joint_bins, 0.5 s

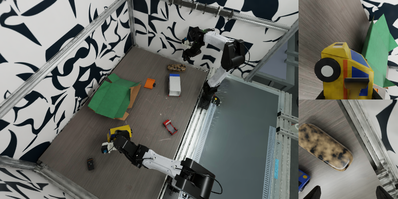R joints -42 83 64 -57 -3 -11, 231 -495 130, 23 -12 -97, -50 -87 -1, 74. L joints -3 79 40 3 17 -57, 385 240 127, 75 -32 -58, 36 -53 76, 49. Camera 127 384 944, 22 -45 -87, -90 -44 0

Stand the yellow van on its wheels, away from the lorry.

128 128 128 128 128 128 205 149 164 100 206 135 93 97
